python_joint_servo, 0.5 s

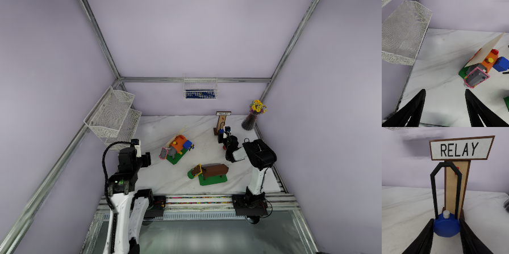R joints 16 112 37 68 6 2, 466 -196 113, 98 15 -15, 15 -99 -1, 41. L joints 5 33 51 -57 -1 -1, 202 325 249, 77 8 -64, 10 -99 0, 71. Camera -125 63 892, 63 -2 -77, -1 -100 1
right.servo_j([0.271, 1.956, 0.642, 1.179, 0.110, 0.032])
right.gripper.move(0.041)
left.servo_j([0.092, 0.581, 0.886, -0.988, -0.017, -0.012])
left.gripper.move(0.071)

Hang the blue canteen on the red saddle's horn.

right.servo_j([0.437, 1.609, 0.591, 0.754, 0.189, 0.078])
right.gripper.move(0.000)
